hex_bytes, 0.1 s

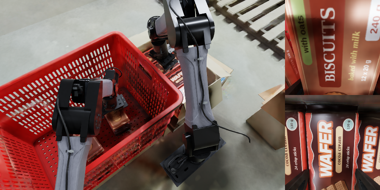R 104 692 571, 23 96 17, 62 -1 -78, 81. L -148 793 368, -8 99 8, 87 3 50, 91. Camera 911, 0 87 50, 100 0 0

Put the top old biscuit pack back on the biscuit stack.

7FB80180F8008008002118008008008008008000F7
